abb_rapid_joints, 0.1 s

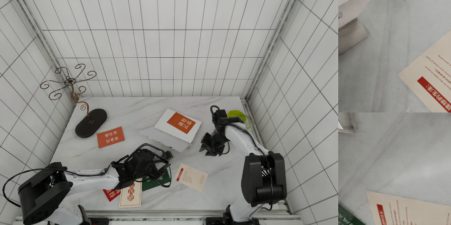R joints 5 93 69 -62 -21 36, 293 -216 99, 3 37 -93, -49 -81 -33, 29. L joints -54 89 39 16 4 13, 236 -43 92, 43 -71 -56, -90 -42 -15, 9. Camera -116 -53 876, 65 0 -76, 0 -100 0
T_ROB_R: MoveAbsJ [5.4,93.1,69.1,-61.8,-21.2,35.5], vmax, fine, tool0;
T_ROB_R: g_MoveTo 29.1;
T_ROB_L: MoveAbsJ [-53.7,89.2,38.9,16.2,3.7,13.1], vmax, fine, tool0;
T_ROB_L: g_MoveTo 8.9;

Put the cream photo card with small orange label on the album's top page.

T_ROB_R: MoveAbsJ [9.2,84.2,63.4,-63.4,-14.7,40.2], vmax, fine, tool0;
T_ROB_R: g_MoveTo 30.2;
T_ROB_L: g_MoveTo 9.0;
